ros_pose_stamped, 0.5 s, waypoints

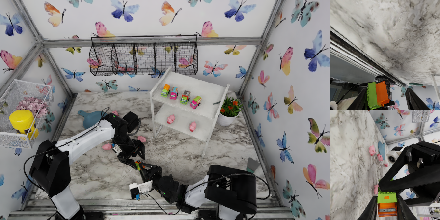R 184 38 128, 68 71 -17, 32 -8 94, 26. L 208 52 130, -32 -40 -86, 86 -50 -9, 53. Camera -122 -61 893, 63 -1 -77, -1 -100 0
right_pose: {position: {x: 0.1842, y: 0.0376, z: 0.1278}, orientation: {x: 0.383, y: 0.663, z: 0.625, w: 0.150}}
right_gripper: {position: 0.0259}
left_pose: {position: {x: 0.2078, y: 0.0523, z: 0.1298}, orientation: {x: 0.829, y: 0.491, z: -0.251, w: 0.094}}
left_gripper: {position: 0.0527}

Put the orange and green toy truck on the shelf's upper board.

right_pose: {position: {x: 0.1687, y: 0.0100, z: 0.1481}, orientation: {x: 0.418, y: 0.633, z: 0.631, w: 0.161}}
right_gripper: {position: 0.0227}
left_pose: {position: {x: 0.2231, y: 0.0806, z: 0.1496}, orientation: {x: 0.820, y: 0.512, z: -0.240, w: 0.088}}
left_gripper: {position: 0.0532}
